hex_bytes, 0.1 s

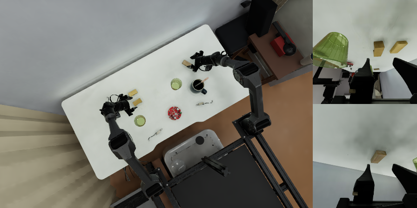R 229 1205 457, -54 82 20, -35 0 -94, 62. L -150 1186 178, 51 82 27, -46 0 89, 62. Camera 1258, 0 99 15, 100 0 0

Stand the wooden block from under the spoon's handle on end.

8008008008008008006088067FF80F80080080063D
